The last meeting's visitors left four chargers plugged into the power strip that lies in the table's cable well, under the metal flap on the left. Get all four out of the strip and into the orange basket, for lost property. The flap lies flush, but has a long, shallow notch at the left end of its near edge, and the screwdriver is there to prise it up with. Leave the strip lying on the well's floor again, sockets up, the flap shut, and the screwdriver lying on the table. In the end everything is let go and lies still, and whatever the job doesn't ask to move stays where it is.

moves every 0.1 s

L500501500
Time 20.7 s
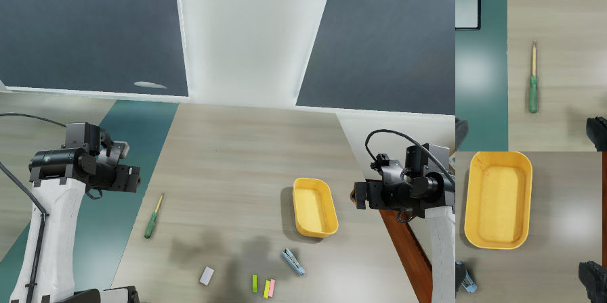C546 R603632340506586551600496496081 L427632353505587549600500490082

L500505502
L501511503502500500500
L501518505
L502521505505501500500
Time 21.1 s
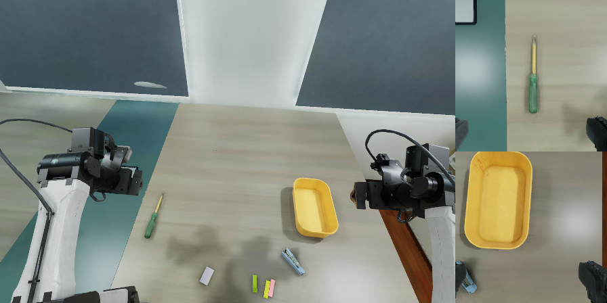C546 R603632340506586551600496496081 L427639353506588547599499490082

L502522507508501500500
L503526508510501500500
L504529509511501500500
L505532510512501500500
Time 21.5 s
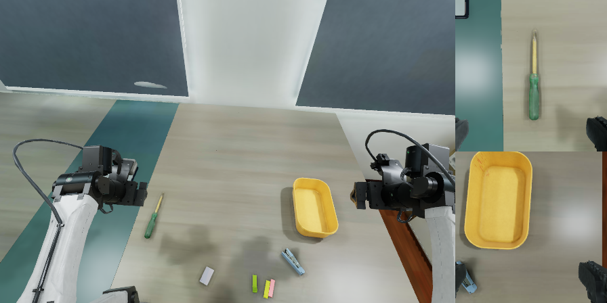C546 R603632340506586551600496496081 L427652353506587549599500489082

L505534509513501499500
L505536507514501499500
L505535506514501499500
L506533505514501498500
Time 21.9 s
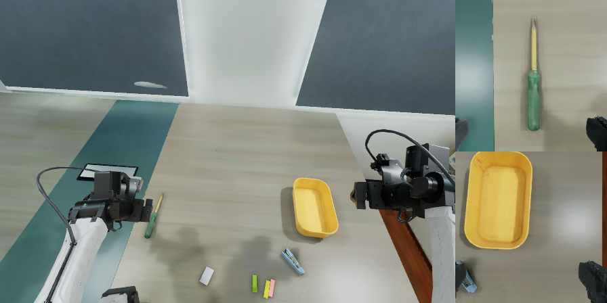C546 R603632340506586551600496496081 L428669351506584554599500489082

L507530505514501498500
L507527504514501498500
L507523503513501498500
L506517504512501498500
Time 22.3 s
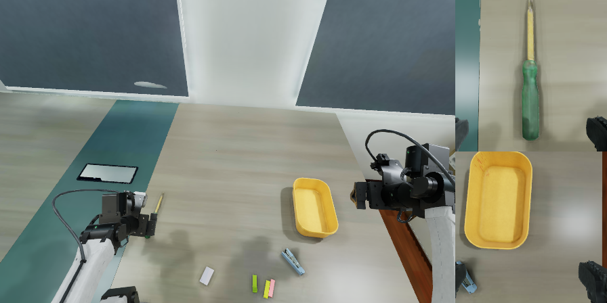C546 R603632340506586551600496496081 L430683348507581559599500488082

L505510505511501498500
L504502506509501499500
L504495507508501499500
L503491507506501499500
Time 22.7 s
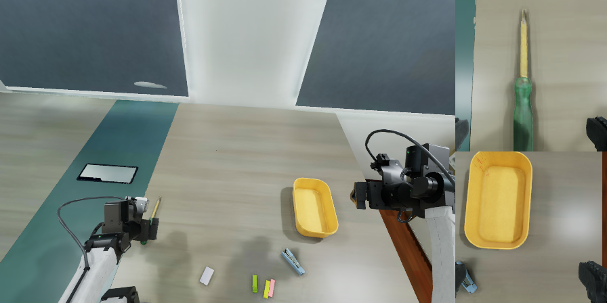C546 R603632340506586551600496496081 L430686348507577563599501488082

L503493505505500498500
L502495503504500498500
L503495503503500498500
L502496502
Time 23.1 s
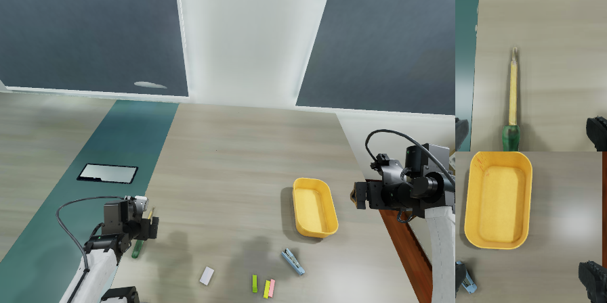C546 R603632340506586551600496496081 L431685349507575565599501488082

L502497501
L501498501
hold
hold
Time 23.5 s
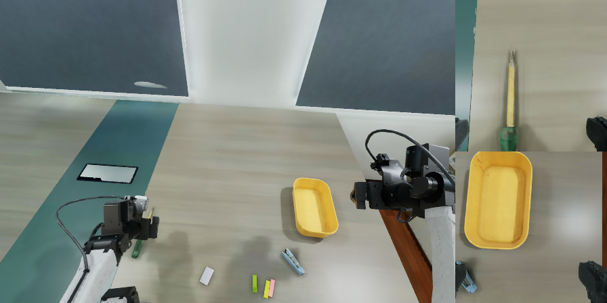C546 R603632340506586551600496496081 L431685349508575566599500488082

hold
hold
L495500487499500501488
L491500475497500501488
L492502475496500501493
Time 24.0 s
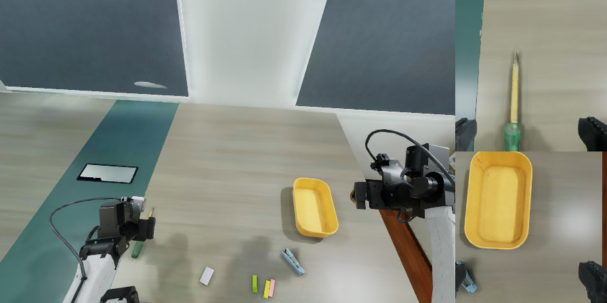C546 R603632340506586551600496496081 L429682347507573568599500489070

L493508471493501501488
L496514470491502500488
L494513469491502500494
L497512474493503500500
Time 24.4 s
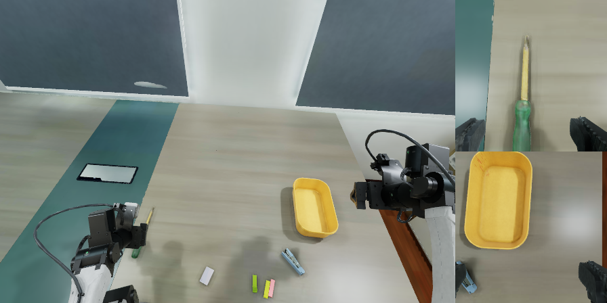C546 R603632340506586551600496496081 L426682340506574567600500491059

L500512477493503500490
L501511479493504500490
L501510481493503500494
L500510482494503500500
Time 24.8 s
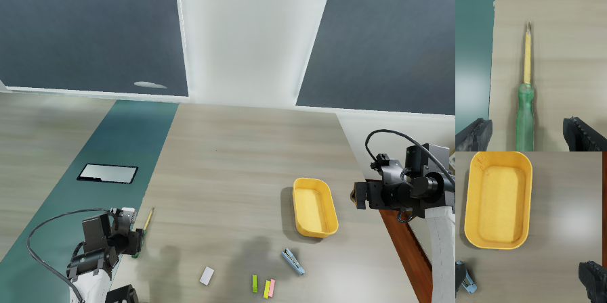C546 R603632340506586551600496496081 L425683336506576565600500491049

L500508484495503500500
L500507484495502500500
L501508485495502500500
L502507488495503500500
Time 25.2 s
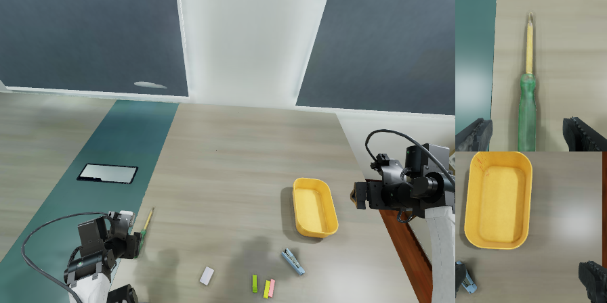C546 R603632340506586551600496496081 L424683333505577564600501491049

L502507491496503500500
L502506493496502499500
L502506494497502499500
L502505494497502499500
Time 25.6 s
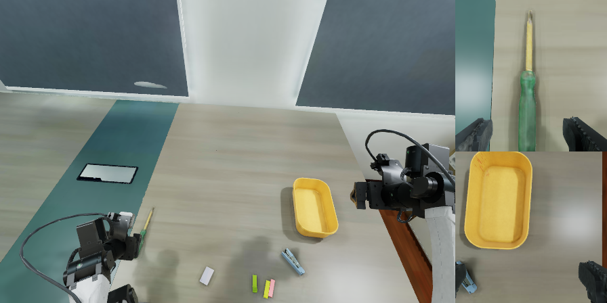C546 R603632340506586551600496496081 L424683332506577564600501490049

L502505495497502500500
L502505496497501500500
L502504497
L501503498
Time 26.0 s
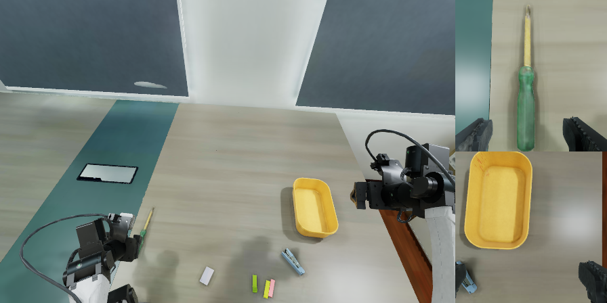C546 R603632340506586551600496496081 L425684331506578562599500489049

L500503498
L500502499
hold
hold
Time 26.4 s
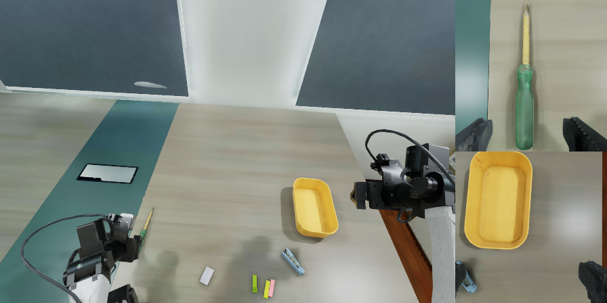C546 R603632340506586551600496496081 L425684331507578562599500489049

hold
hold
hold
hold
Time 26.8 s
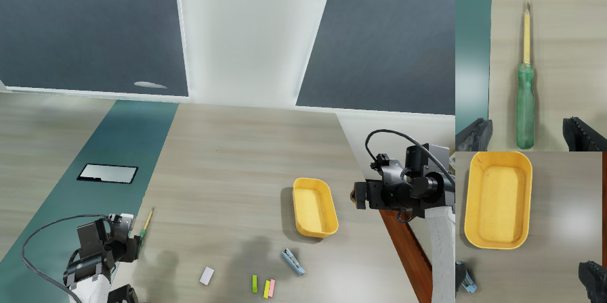C546 R603632340506586551600496496081 L425684331506579562599501489049

L500511501
L500522501
L499530502
L498527506
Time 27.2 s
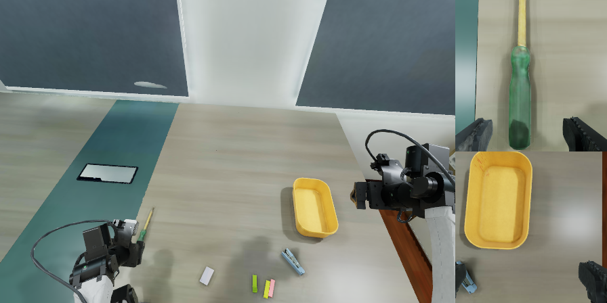C546 R603632340506586551600496496081 L426694329508581558599499489049

L496513509505500501500
L496509511505500502500
L496507511506500502500
L497510509505500501500
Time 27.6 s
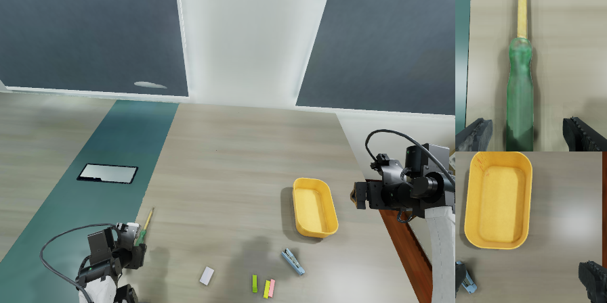C546 R603632340506586551600496496081 L425700330507581559599499489049

L497506508504500501500
L497503508504500501500
L497501509505500501500
L497504507504500501500
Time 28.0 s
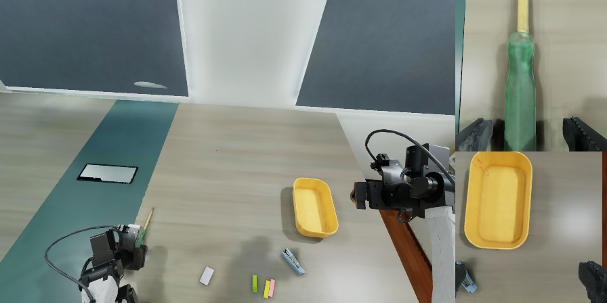C546 R603632340506586551600496496081 L425703330507580559599500489049

L498505506503500500500
L498504506503500500500
L498503507504501501500
L499500506504501501500
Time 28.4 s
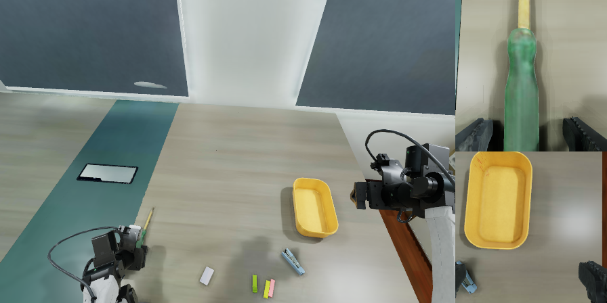C546 R603632340506586551600496496081 L425705331507580560599500488049

L499500504
L500500502
hold
L501500501501501499460
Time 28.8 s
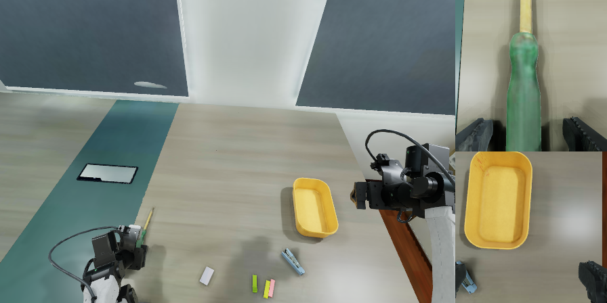C546 R603632340506586551600496496081 L425705332506579561599501488039

L501500501501501499460
L501500501500500499472
L501500500500500499479
L501500500500500499479
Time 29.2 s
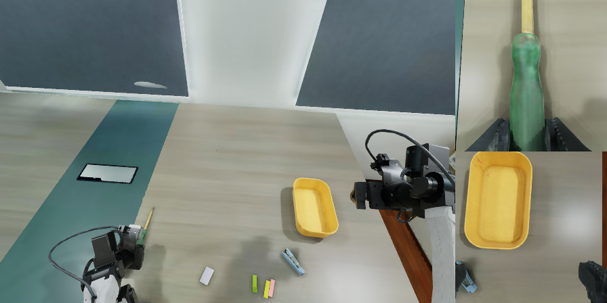C546 R603632340506586551600496496081 L425705332507579561599501488022

L501500500500500499479
L499477500
L497454501
L488447506498498500490
L480449514498497501490
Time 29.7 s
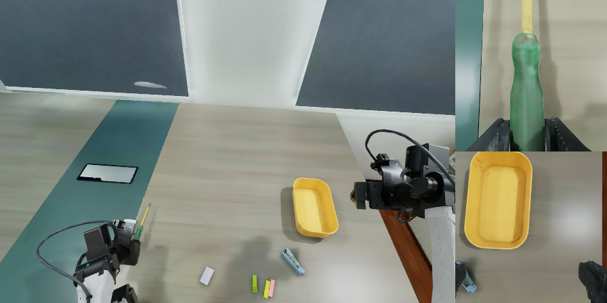C546 R603632340506586551600496496081 L422695333506579560600500490022

L476467515495497500490
L474481514492497499490
L469482518494496500490
L465479524495496502490
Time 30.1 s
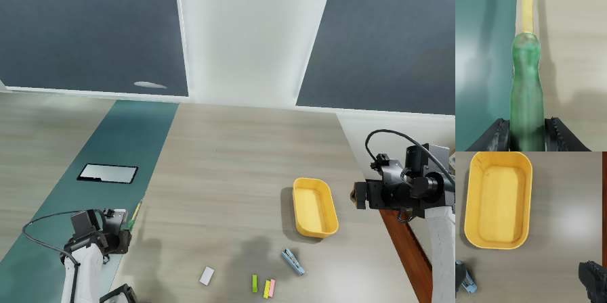C546 R603632340506586551600496496081 L414692336507586550600494496022

L461475528497495503490
L459477528496495503490
L457479525495494504490
L458480523493494504490
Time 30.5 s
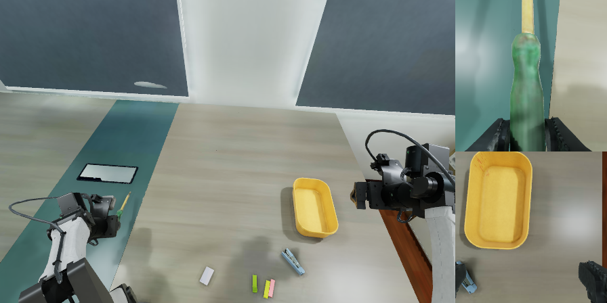C546 R603632340506586551600496496081 L403688345505589545600493502022

L458481522492494503490
L458481521492493503490
L458483520491493503490
L460484518491492502490
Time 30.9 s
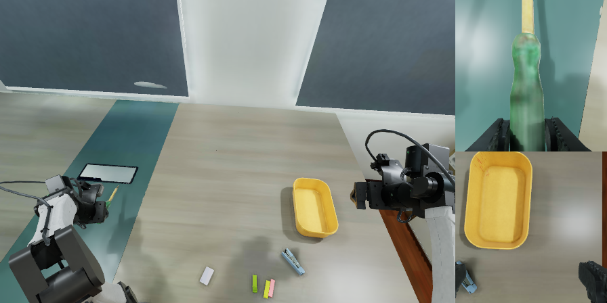C546 R603632340506586551600496496081 L390684353503593538599494508022

L460484518490492502490
L460484516490491501490
L460484515489491501490
L461485514489490500490
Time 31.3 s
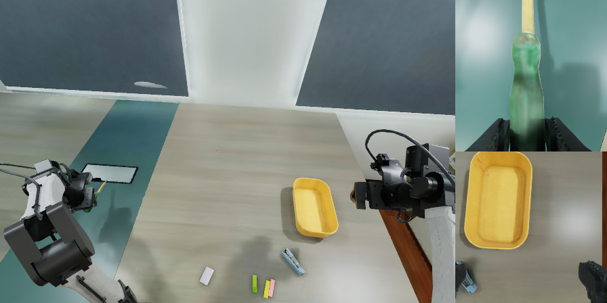C546 R603632340506586551600496496081 L378681361500595530599495515022

L462486513488490500490
L464486512488490500490
L464486511487490500490
L467487508487490499490
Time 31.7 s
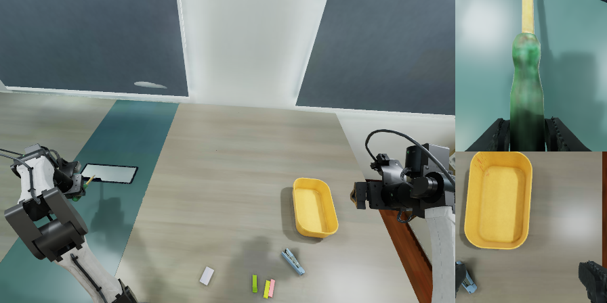C546 R603632340506586551600496496081 L365678370498597523598497522022

L477490501489492499490
L483494497489493499490
L487495495489493498490
L484494499491494499490
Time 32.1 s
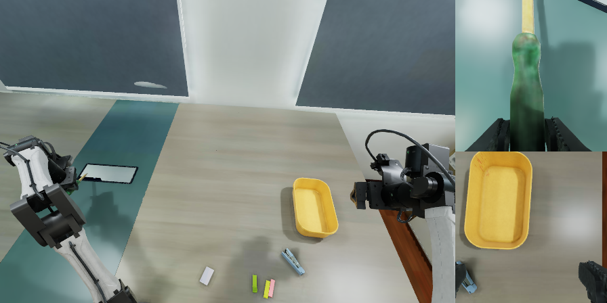C546 R603632340506586551600496496081 L358677374498599517596498526022

L488496497492494499490
L495500492493495499490
L499503491493496499490
L499505493495497500490
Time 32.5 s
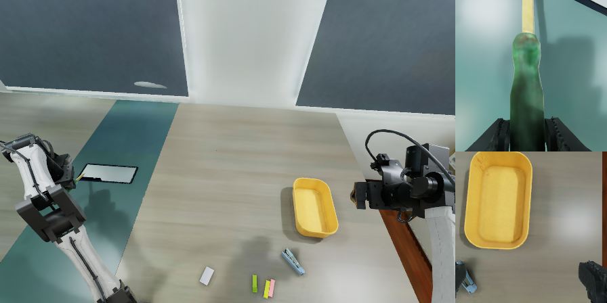C546 R603632340506586551600496496081 L355678374499599513596497529022

L496506497496497501490
L495506499496497501490
L494507500497497501490
L494506500497497502490
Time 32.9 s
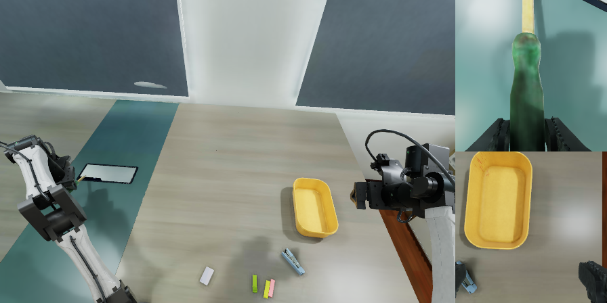C546 R603632340506586551600496496081 L355681375500599512596497529022

L496502498497498502490
L496498498498498503490
L496498498498498502490
L496498498498498502490
L496498499498498502490
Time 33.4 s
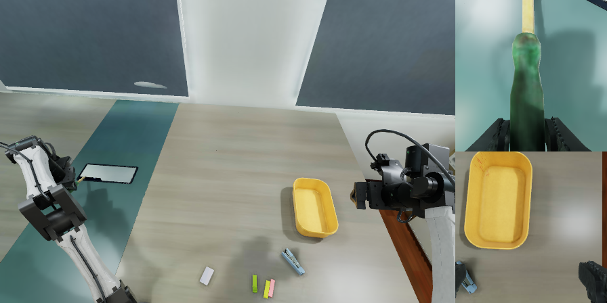C546 R603632340506586551600496496081 L354681375500599511595497530022

L497497498498498502490
L498497497499498502490
L500498497
L501498498
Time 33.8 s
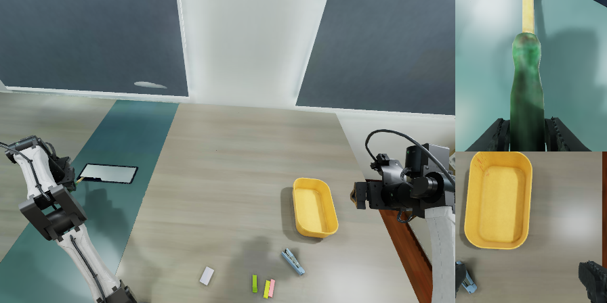C546 R603632340506586551600496496081 L353682375498600510595499531022

L501497499
L501496499
L501497500
L501495501
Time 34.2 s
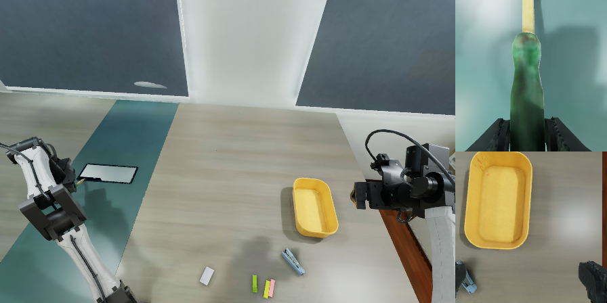C546 R603632340506586551600496496081 L354683374499600508595498532022

L500493502
L500493501
L500493501
L500494501
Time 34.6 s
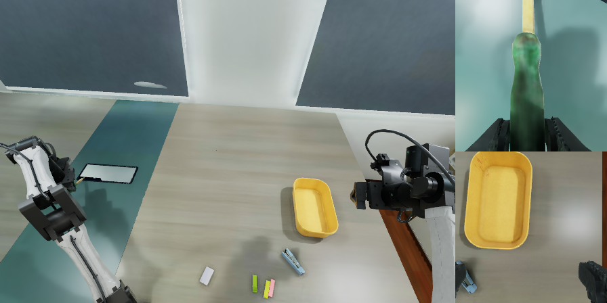C546 R603632340506586551600496496081 L354681374498600509595499532022

L500497501
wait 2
L500503501
L500506502
L500509501
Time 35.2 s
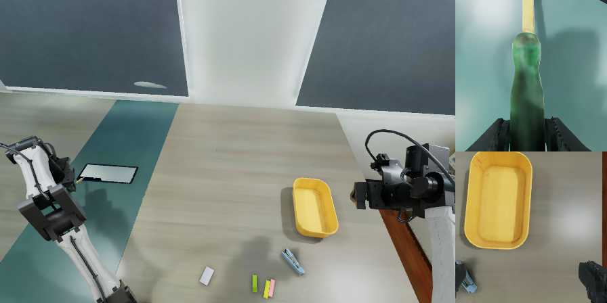C546 R603632340506586551600496496081 L354682374498600509595499532022

L500511501
L500511501
L500510502
L500511501
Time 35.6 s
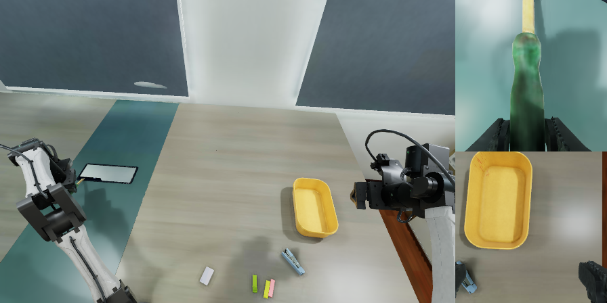C546 R603632340506586551600496496081 L353684375497599510595499532022

L500513501
L501515500
L501518499
L502520499497500498490
